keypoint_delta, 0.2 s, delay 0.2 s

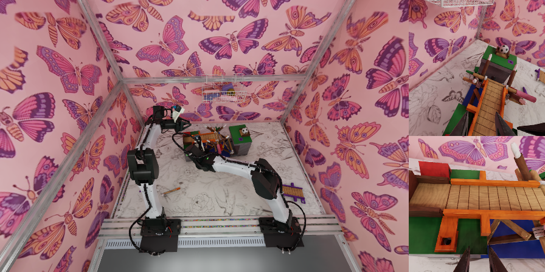R -34 735 509, -6 52 85, 99 -10 13, 21. L -101 628 616, 90 29 31, 39 -24 -89, 29. Camera 886, -1 77 64, 100 1 0

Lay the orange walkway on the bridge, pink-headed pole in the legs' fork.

R505480498494495502503497502 L500500500502499496499501504
